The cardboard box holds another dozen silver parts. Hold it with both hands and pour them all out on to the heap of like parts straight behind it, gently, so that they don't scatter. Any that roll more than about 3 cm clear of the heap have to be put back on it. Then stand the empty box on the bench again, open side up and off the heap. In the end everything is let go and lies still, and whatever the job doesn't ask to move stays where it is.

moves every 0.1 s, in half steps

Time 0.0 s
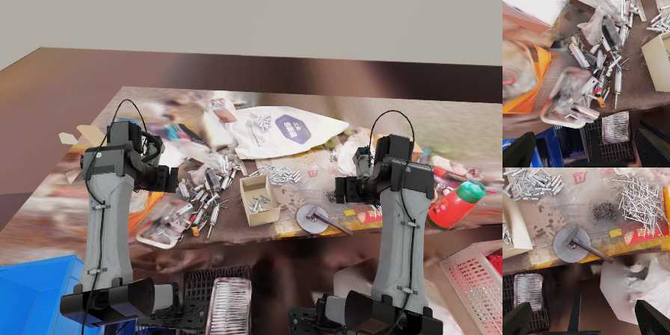C549 R575640342504589545600498495092 L437638350503588548600499495092

R491506509498498500460 L512506505500498500460
R481512517496496500460 L523514509500496500460
R464526534492494500472 L543524521502492500474
R451534547490492499491 L555530525504486500492
R451540551490494499500 L557532526504482500500
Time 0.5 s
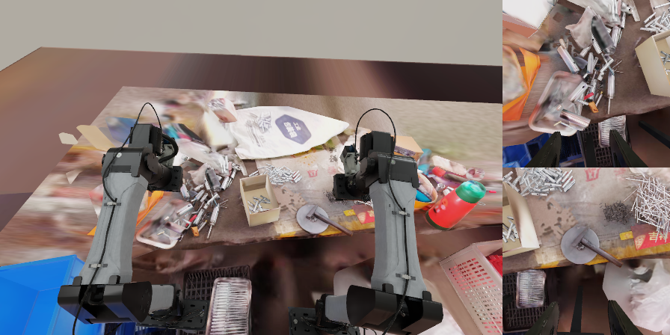C549 R568644348500591541600499501044 L446644355504588547600499493045

R451542551490496497500 L555532523504476500500
R451540551490496497500 L553532525506474500500
R451538551490494497500 L550534527504474500500
R451538553490494497500 L548540529504474502500
R448532557494494496500 L550544533502474502500
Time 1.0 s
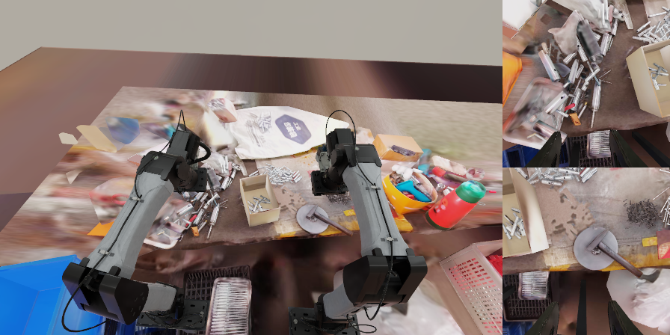C549 R557655357497596529600500509044 L460651360500587549600499501045

R450524559498494496500 L550542531504476502500
R450520561498494496500 L550542533504476502500
R448522561498494498500 L552542531504476502500
R448524561498492498500 L550544533504476502500
R446528561498492498500 L550546533506476502500
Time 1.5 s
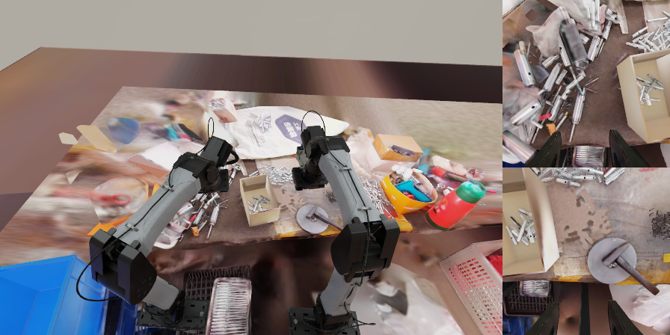C549 R546664367497598521599500516044 L473661366495587550600500510045

R446528563498492498500 L550546533506476502500
R446528561498492498500 L548546531506478502500
R446532559498490500500 L548546533506478502500
R449534553498490500500 L546542533508480500500
R453530547498492500500 L544534533508480500500
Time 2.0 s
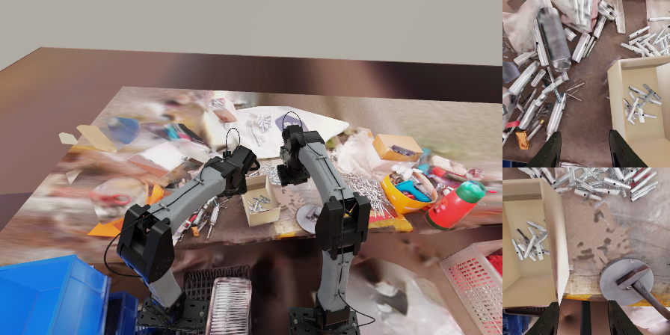C549 R537674377496599515597500523044 L484673371489587549598502519045

R460522538498492500500 L534518528510484501500
R466516530 L528508530512486499500
R470512526 L526498532514490497500
R472510524 L524496530512492497500
R474508524 L522494525510494499500
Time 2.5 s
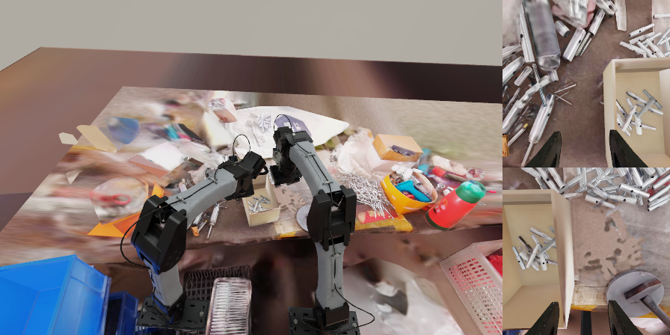C549 R532680380497599511597500525044 L489680374485586548597503524045

R476506525506500502500 L522492525510496499500
R477502523506500502500 L520488525510496497500
R479502523506500502500 L521488523510496497500
R477504523508498502500 L521490523510496497500
R479504523508498502500 L521490523510496497500
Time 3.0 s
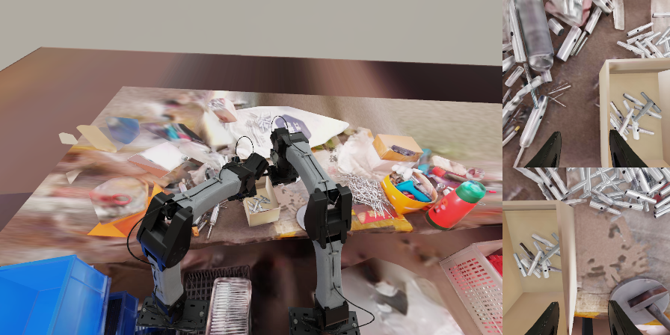C549 R530682383496599512597500526044 L491683375485586548597503525045

R481502517 L517488521510498499500
R485502513 L513482519510498499500
R487500511 L511480519510498499500
R487498511 L511480519510498499500
R487498511 L511480517508498499500
R487498511 L511480517508498499500
R487498511 L511480517508498499500
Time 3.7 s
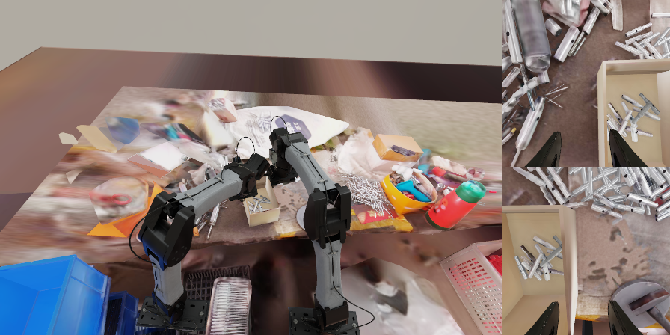C549 R529682383496599512597500526044 L492683375485586549597503525045

R487498511 L509480517508498499500
R487498511 L509482517508498499500
R489498509 L509482517508498499500
R491496509 L509482517508498499500
R493496510 L509482515508498499500
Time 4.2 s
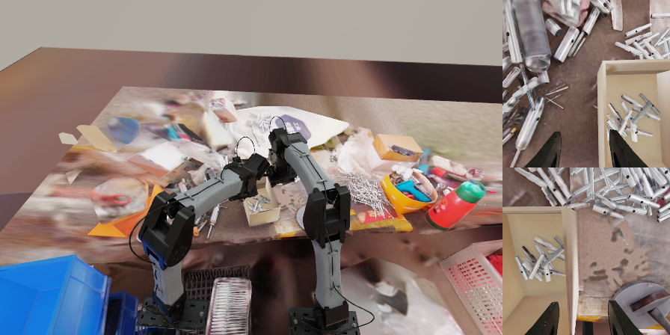C549 R529683383496599512597501526044 L492683376485586549597503525045

R491496509 L509482515508498499500
R491496509 L507484512508498499500
R493496510 L507484512506498498500
R493496510 L507484512506498498500
R493496510 L507486512506498498500
R491496509 L507488510506498498500
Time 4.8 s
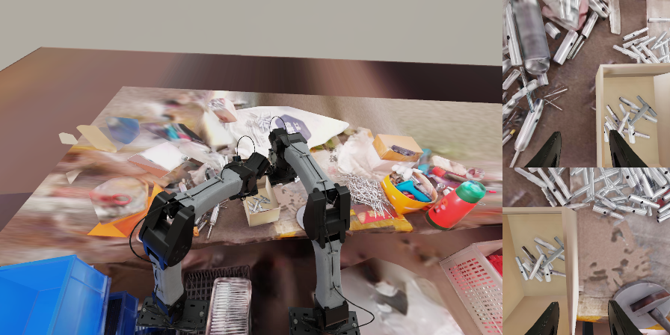C549 R529683383496599513597501526044 L492682376485585550597502525045

R491496509 L505488508
R494494508 L505488508
R494494508 L505488508
R494494508 L505488508
R494494508 L505488508
R494494508 L505488508
R494494508 L505490508
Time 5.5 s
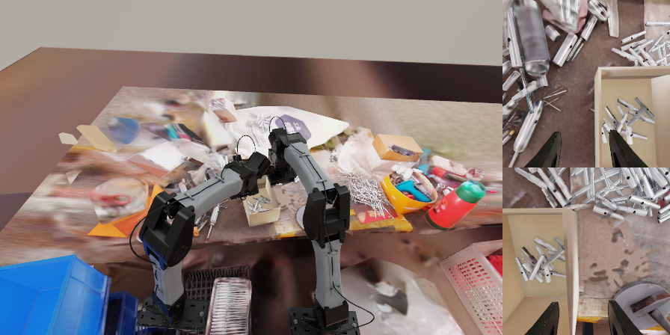C549 R529683383496599513597501526044 L492681377485585551597501526045

R494494508 L504494506
R494494508
R496494506
R498498504
hold
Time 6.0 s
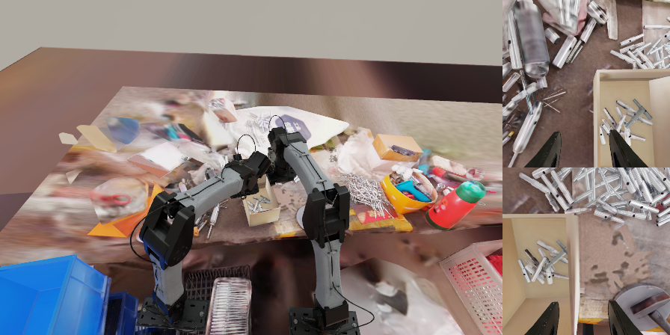C549 R528682384496599514597501526044 L493681377485584552597501526045

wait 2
R496506502498500500500 L500508500
R494512502496500498500 L502516502
R488530503492500498500 L502538504
R486544503490502497500 L500560502
R492536500490502497500 L494560494492500505500
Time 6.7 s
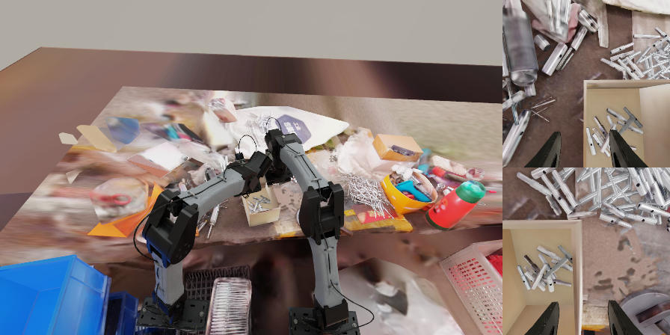C549 R526687386496599511597501526044 L495683381488582555597497526045

R494534502490502497500 L487566487489500509500
R494526504494500498500 L489560489492500507500
R494526502494500498500 L487560489492500505500
R496524498494500498500 L485556487492500505500
R498518502 L483550487492500505500
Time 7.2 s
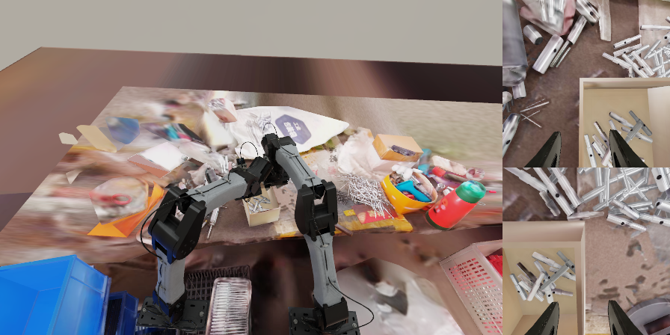C549 R524693386497600507597501526044 L496690382488583555597497526045

R498514502496500498500 L483546487492500505500
R498514504 L483546487492500507500
R498516502496500498500 L483546487490502507500
R500514498 L481542487490500507500
R502512498 L481540487492500505500
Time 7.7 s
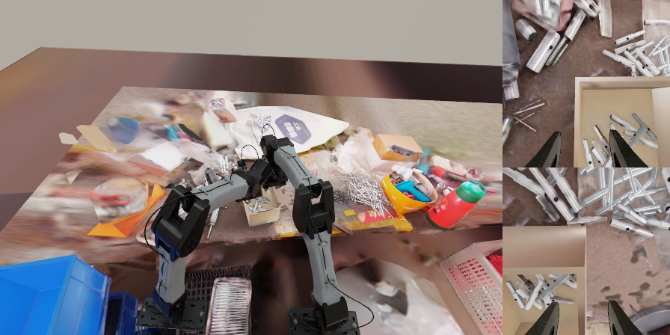C549 R524696388498600506597501526044 L497693383487583555597498526045

R502510498496500498500 L483538487492502505500
R502508498 L481536485492502505500
R502506496 L479534483490502507500
R502504494 L479530483490502507500
R502500494 L481528483490502507500
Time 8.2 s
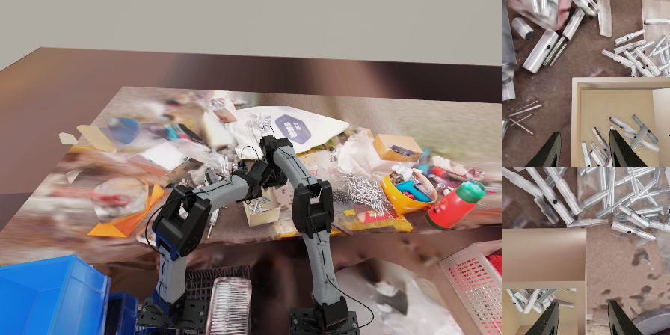C549 R523697388498600505597501526044 L497694383488582555597497526045

R502500494 L481528483492502505500
R504502494 L481528483492502505500
R504502492 L479526483490502505500
R504504492 L481526483490502505500
R504504492 L481524483492502505500
R504504492 L481524483492502505500
R504504492 L481524483492502505500
R504504492 L481524483492502505500
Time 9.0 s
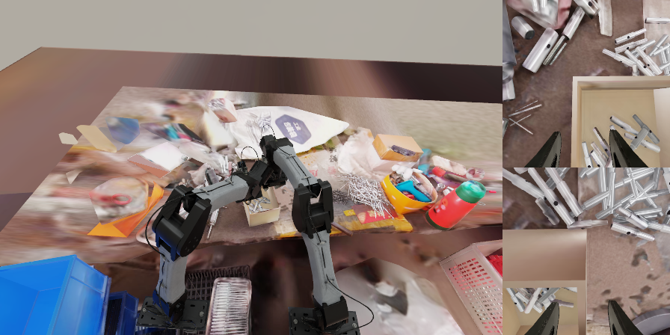C549 R523697388498600506597501526044 L497695383487583555597498526045

R504502492 L481524483492502505500
R502502494 L485518489492500505500
R502502496 L490508495
R502502496 L492504498
R502502498 L494502500
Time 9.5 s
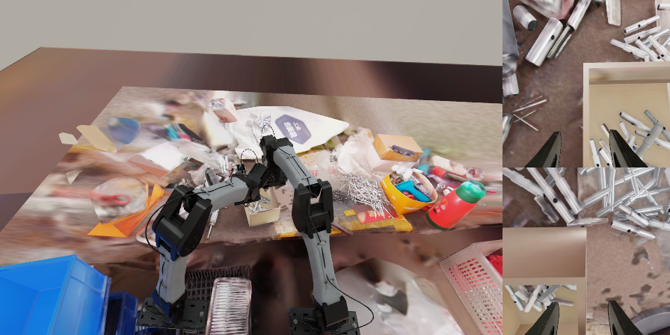C549 R523697388498600505597501526044 L495698381486584553597501525045

R502502496 L494502500
L496502500
L496502500
R502502496 L496502500
R502502496 L496502500
R502502496 L496502500
L496502500
L496502500
hold
R502502496
hold
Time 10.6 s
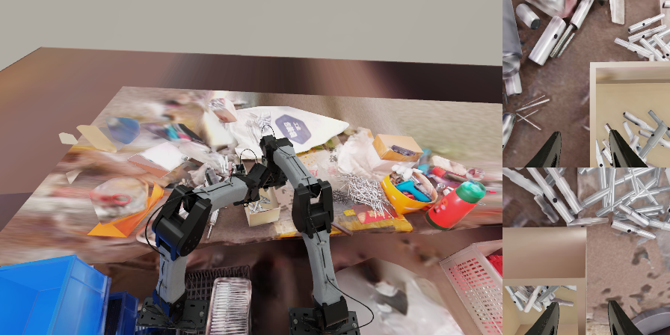C549 R524697388498600505597501526044 L494698381485584552597502526045

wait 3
L502498502
L502498502
L502498502
L502498502
hold
R500498502500500500474 L502498502502502498473
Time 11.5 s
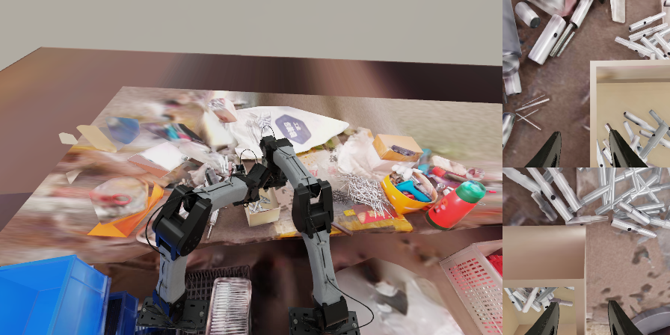C549 R524697387499600504597500526038 L494698381485585551597502526038

R502498502500500500474 L500498502502500498474
R502498504500500502468 L498498502502500500470
R500498506502500502480 L492500498500500502481
R502498506 L488504495500500504495
R502496504 L488502495
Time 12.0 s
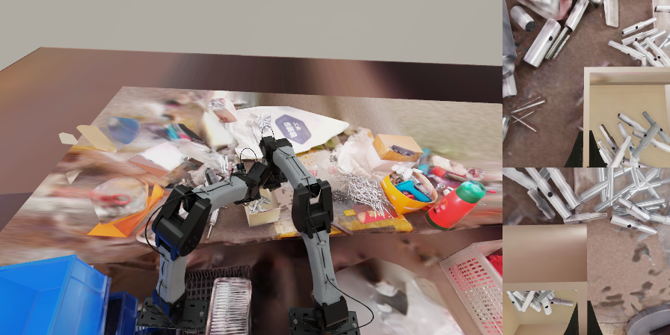C549 R524698387499600504597500524003 L495697382487584552597499525004

R502496504 L488504495
R502496504 L488504495
R502486502 L488488495
R502476502 L488472495502500506498
R500464504508498504509 L488458493508500506498
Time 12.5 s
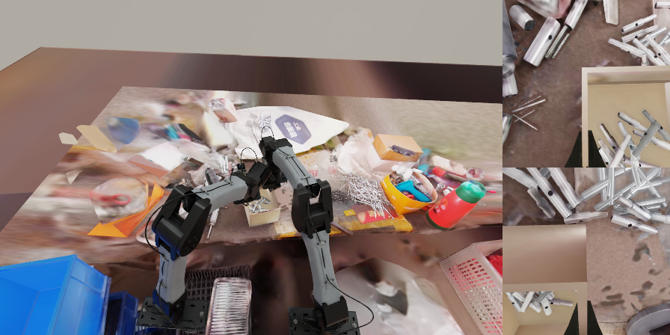C549 R524698387500600503597499524003 L495697381487585551597500524003

R500452506514498505500 L488448495518498507498
R498436498514500505500 L488430495527498510498
R499420490512500505500 L487412491535498512498
R497410490516502505500 L486398493545500513498
R495404490518504505500 L490388495551502511498
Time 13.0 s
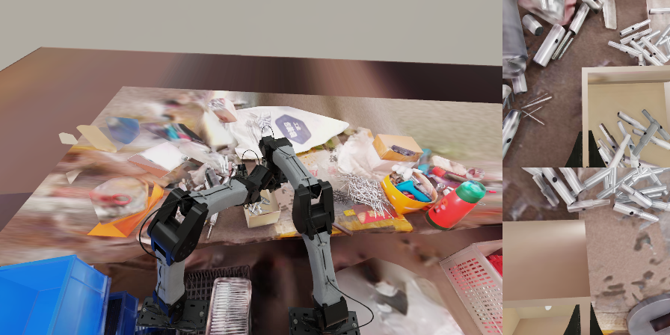C549 R524694384500600503597500524004 L495693379485580558597502523003

R493396492522506505500 L490382497555502511498
R489396487520506505500 L493382492557502512498
R491402487520508505500 L495386490557504512498
R491404487518508507500 L495388488556504509498
R493406492519508509500 L497388490556502509498
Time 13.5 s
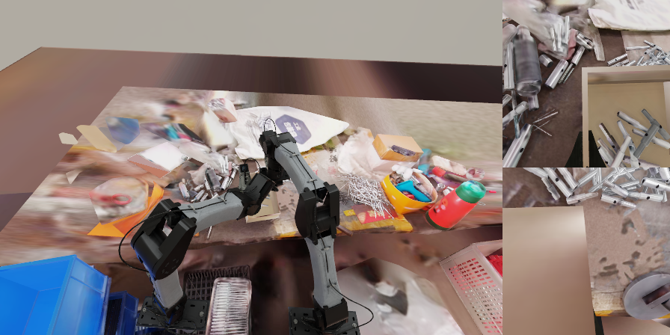C549 R524684381502600506598497518004 L496683378485561578598502518003

R496408494519506509500 L499388490556502507498
R498412504523506509500 L500392492556502507498
R499418510525506510500 L503396490552504507498
R503414514533506512490 L504400496548504509498
R509410517541506513496 L506406502546504509498
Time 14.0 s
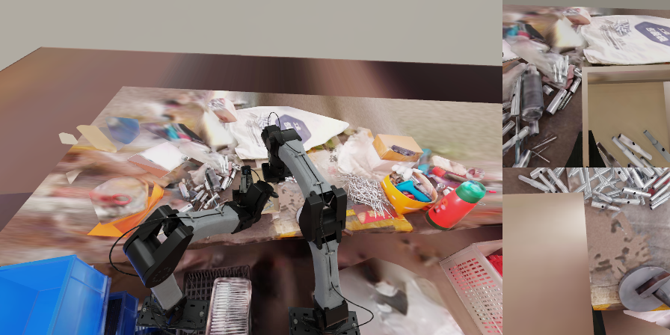C549 R526676381501599516599497514004 L497675380487538592599501514003

R517404519545508511496 L517398511542506507498
R525404520546508509497 L527396520536510506498
R528404530546508509497 L530412530520510505514
R529402542550508505497 L529428542508510504505
R532400558554508505497 L537434556502512502500
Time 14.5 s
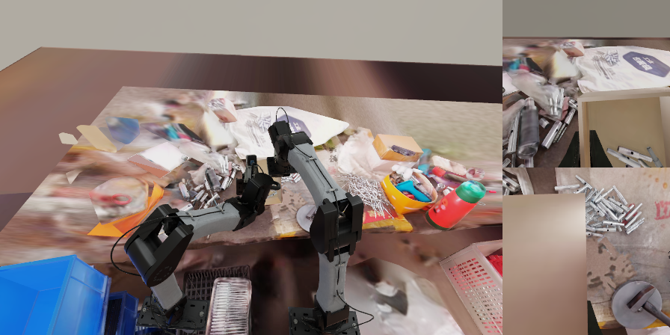C549 R530670387500593537599496509003 L501662386489524597599503510007

R530382564560506510497 L534454566498512500500
R532370568565506510497 L542460573498516498500
R536368570567506510497 L543462579500516496500
R525378544552502507497 L533474554500514496500
R523390544550502507497 L531484554498514498500
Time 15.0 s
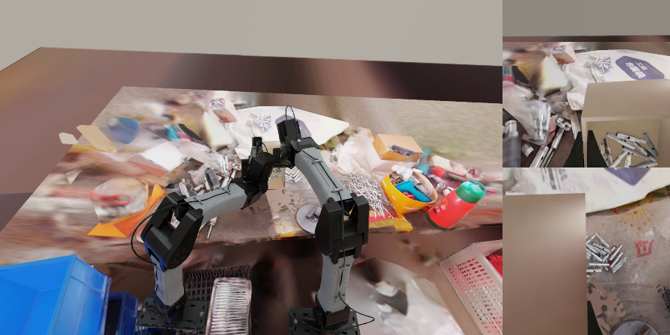C549 R535667401502581559600496502003 L506657400495527596600503505005

R525396556554502505497 L530486564498512498500
R519394547550500507497 L521482555500508498500
R523394548550500505497 L522484558500510498500
R524398558556502503497 L522488565498510498500
R517396547550500505497 L517484555502508498500
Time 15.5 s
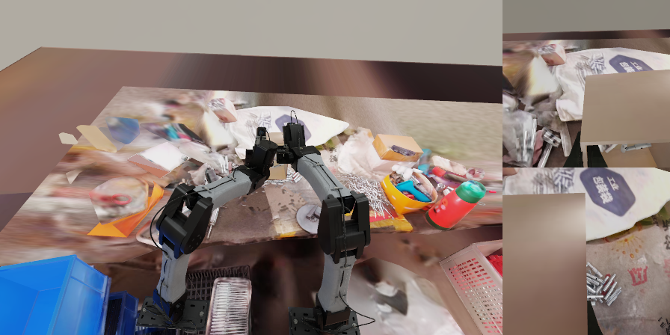C549 R540667412504567574600496498003 L511658413500530595600502500005

R519400547548502505497 L516488559502508498500
R520408557552502505497 L518494565500508500500
R520412569556502503497 L517498579498508500500
R516426563548502501497 L511504575498506500500
R509432543536498502497 L503504554
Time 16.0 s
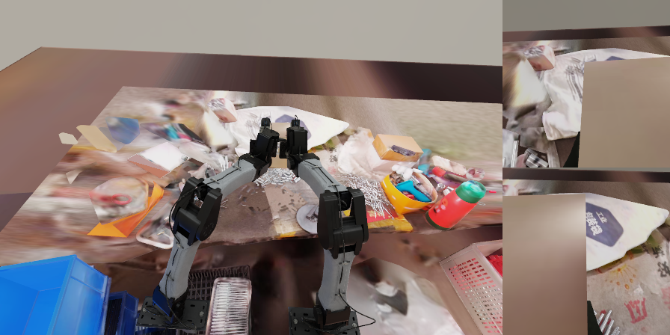C549 R545666423509549587600496492003 L516660425505533594600502494005

R504424536534496502497 L499494548
R498412536536494502497 L493480548506500498500
R494402540538494502497 L489470549508498497500
R490404529534492502497 L486472539508498497500
R486408527530490502497 L484470533510496497500
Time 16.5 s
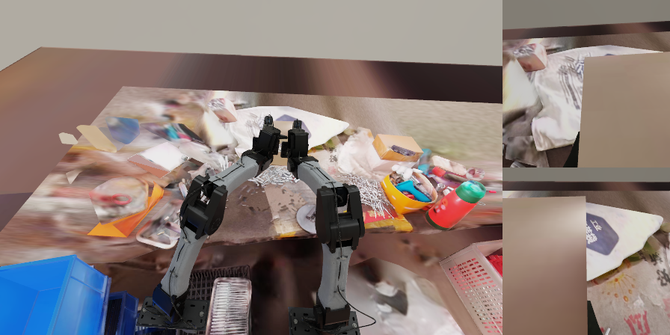C549 R547668428512543590599497489003 L519662431508534594600502491005

R482408527530488502497 L480466531512494497500
R480408529532488502497 L480462531516494495500
R480408529532488502497 L482458531518494495500
R480406525530488502497 L482456527516494495500
R481406523528488502497 L481454521514494495500
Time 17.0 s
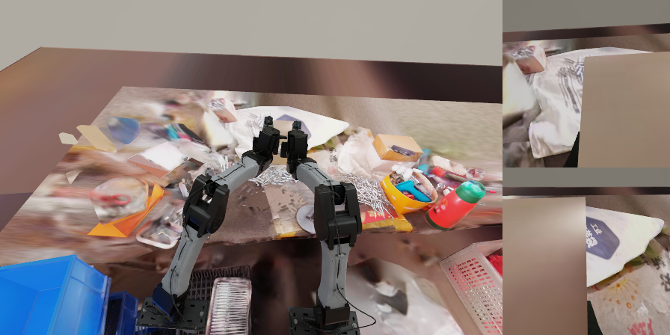C549 R548670431512540591599497488003 L519664433508533594600502491005

R479402523528488502497 L479448517514494495500
R479400521528488502497 L479448515514494495500
R479402517526488502497 L479448513514494495500
R479402517526488502497 L479448513512492495500
R479402515526488502497 L479450513512492495500
R479402515524488501497 L479450513512492495500
R479402515524488501497 L479450513512492495500
R479402517526488502497 L479450513512492495500
R479402517526488502497 L479450513512494495500
R479402515526488502497 L479448513512492495500
R479402515524488501497 L479450513512494495500
R479402515524488501497 L479450513512494495500
R479402517526488502497 L479450513512494495500
R479402517526488502497 L481450513512494495500
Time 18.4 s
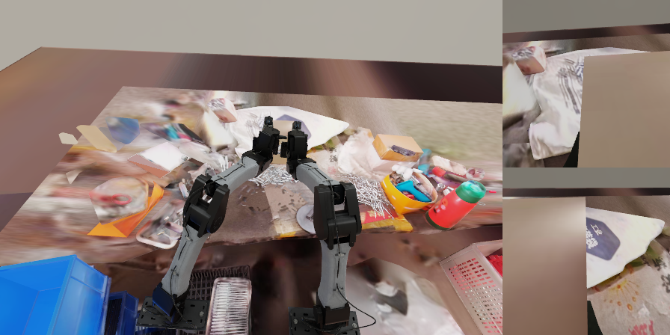C549 R548670431512539591599497488003 L519664433508532594600503491005

R479402515526488502497 L479450513512494495500
R479404515524488501497 L481454511510494495500
R479406515524488501497 L481454511510494495500
R479404515524488501497 L481454511510492495500
R479404515524488501497 L481454511510492495500
R479404515524488501497 L479454511510492495500
R479404515524488501497 L481454511510494495500
R479404515524488501497 L481454511510494495500
R479410513522488501497 L481456511510494495500
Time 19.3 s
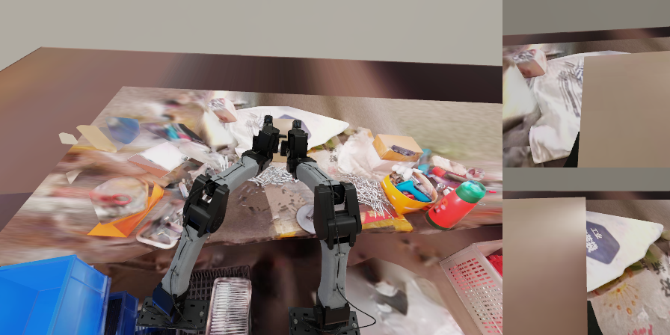C549 R547668432512537592599497489003 L519662434508530595600502491005

R481420511520488501497 L481464509508494497500
R482428507518490503497 L484470505506494496500
R486432507518492503497 L486470505506494496500
R486432505516492505497 L488472503506494496500
R486432505516492505497 L488472503506494496500
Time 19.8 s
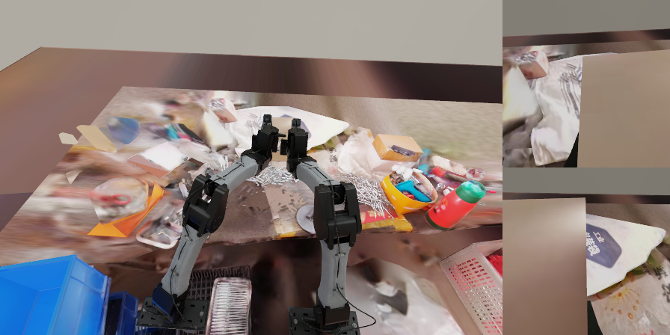C549 R547667433510536593600496491003 L518661435507529595600502492004

R488434505516494505497 L488472503506496496500
R488434505516494505497 L488472503506496496500
R488434505516494505497 L490472503506496496500
R488434505516494505497 L490472503506496496500
R488434505516494505497 L488472503506496496500
R488434505516494505497 L488472503506496496500
R490438505516494505497 L490474501504496496500
R494444502514498505497 L494476500
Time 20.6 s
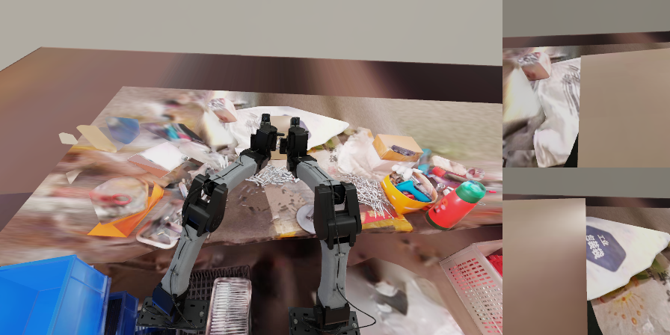C549 R545665433506534594600496495003 L516661436506528596600501493004

R500450500512502505497 L500476496
R504456500510504505497 L502480496
R504456498510504505497 L502482494
R504458498510504505497 L502482494
R504458498510504505497 L502484494
R504458498510504505497 L502484494
R504458498510504505497 L502484494
R500500500500500500497 L500500500500500500500
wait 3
R504518500508504502497 L504514500504500500500
